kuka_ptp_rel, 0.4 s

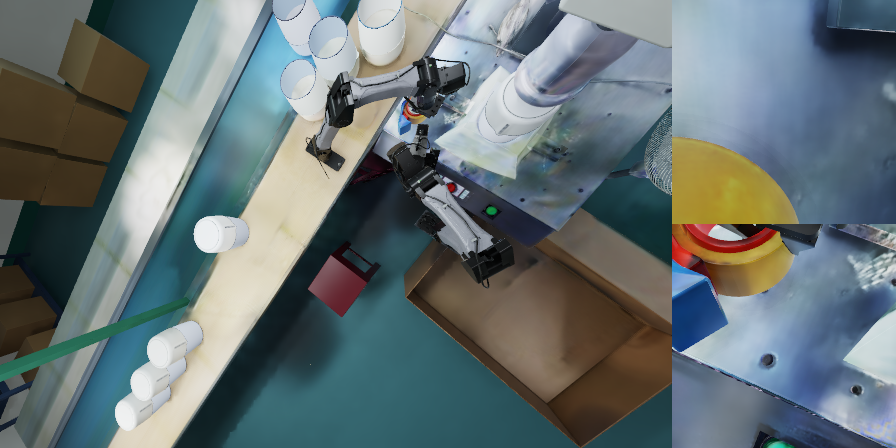R joints 70 71 57 -43 31 37, 179 -52 160, 63 27 -73, 41 -91 1, 84. L joints -43 124 110 -70 -3 -47, 333 18 72, 11 -2 -99, 7 -100 3, 26. Camera -49 -142 968, -18 22 -96, 55 -79 -28

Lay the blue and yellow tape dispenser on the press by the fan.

R: PTP_REL {A1 1.76, A2 2.56, A3 0.36, A4 2.03, A5 1.17, A6 0.87}
R: GRIP(83.0)
L: PTP_REL {A1 -1.09, A2 3.76, A3 6.07, A4 -3.05, A5 -0.84, A6 -6.09}
L: GRIP(0.0)
